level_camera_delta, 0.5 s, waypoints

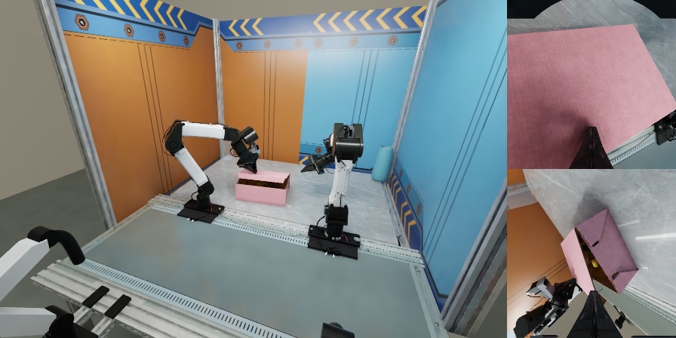R 253 475 1079, -75 59 30, 32 72 -61, 0. L 9 474 1076, 47 86 18, 80 -34 -49, 0. Camera 634, 0 39 92, 100 0 0

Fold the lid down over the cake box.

R494493491498496504500 L499539493502498500500
